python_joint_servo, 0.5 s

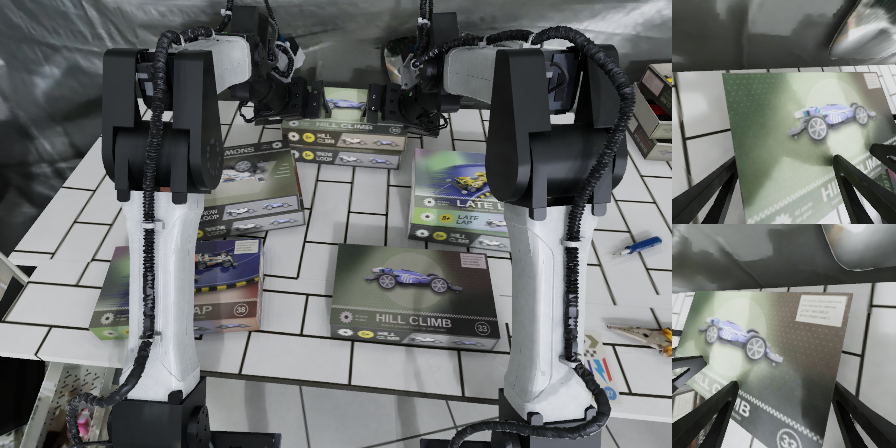R joints 8 131 105 -27 -19 10, 567 -61 75, 52 40 -75, 17 -92 -36, 94. L joints -2 137 115 -34 26 1, 585 97 76, 49 -45 -74, -29 -89 35, 94. Camera -90 7 558, 64 3 -77, 4 -100 -1
right.servo_j([0.135, 2.280, 1.832, -0.473, -0.326, 0.174])
right.gripper.move(0.094)
left.servo_j([-0.032, 2.382, 2.009, -0.602, 0.452, 0.018])
left.gripper.move(0.094)

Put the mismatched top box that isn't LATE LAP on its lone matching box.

right.servo_j([0.182, 2.256, 1.995, -0.613, -0.385, 0.181])
left.servo_j([-0.076, 2.359, 2.175, -0.795, 0.529, 0.030])
